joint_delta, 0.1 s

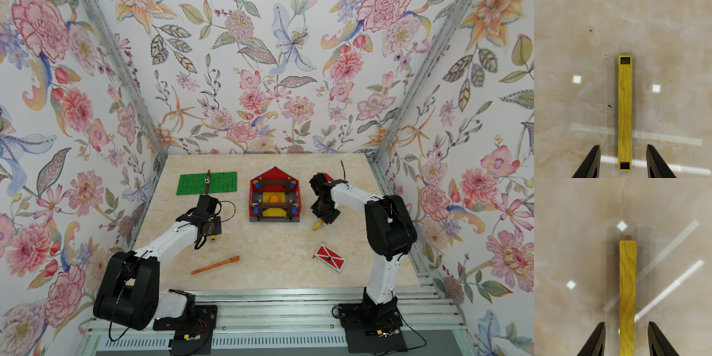R joints 19 112 76 -49 9 65, 360 -210 26, 13 -12 -98, -73 -68 -1, 34. L joints -15 78 42 -27 -10 -19, 303 259 64, 47 6 -88, 12 -99 0, 35. Camera -130 47 872, 65 -2 -76, -1 -100 1

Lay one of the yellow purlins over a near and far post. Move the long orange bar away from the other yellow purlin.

R498503498504502499499 L500500500500500500501
